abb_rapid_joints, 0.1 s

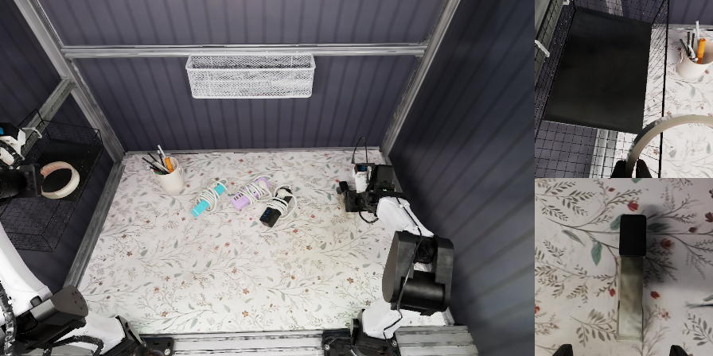R joints -12 93 61 -23 -11 -13, 409 -355 118, 58 7 -81, 9 -100 -3, 61. L joints 36 87 123 -83 17 25, 295 460 408, 68 15 -72, 11 -99 -10, 7. Camera -114 -52 904, 62 -1 -78, -3 -100 0
T_ROB_R: MoveAbsJ [-11.8,93.2,61.1,-23.4,-10.8,-13.0], vmax, fine, tool0;
T_ROB_R: g_MoveTo 60.8;
T_ROB_L: MoveAbsJ [36.4,87.1,122.7,-83.4,16.7,25.3], vmax, fine, tool0;
T_ROB_L: g_MoveTo 7.3;

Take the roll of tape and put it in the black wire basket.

T_ROB_R: MoveAbsJ [-11.7,94.9,60.0,-21.2,-9.0,-13.6], vmax, fine, tool0;
T_ROB_R: g_MoveTo 61.3;
T_ROB_L: MoveAbsJ [41.6,87.9,123.2,-80.5,11.3,38.8], vmax, fine, tool0;
T_ROB_L: g_MoveTo 0.0;
